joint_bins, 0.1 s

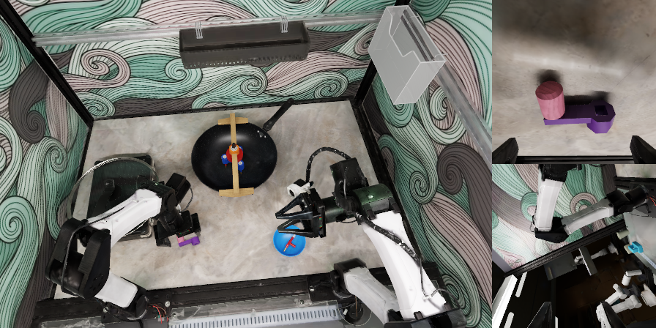R joints 9 55 57 -74 -85 44, 108 -117 329, -13 99 -8, -41 -13 -90, 39. L joints -29 91 53 -59 12 -41, 182 165 51, -20 -13 -97, 24 -97 8, 91. Camera -116 -31 968, 52 -2 -86, -9 -100 -3

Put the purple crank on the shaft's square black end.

128 128 128 128 128 128 105 127 130 126 132 128 126 254
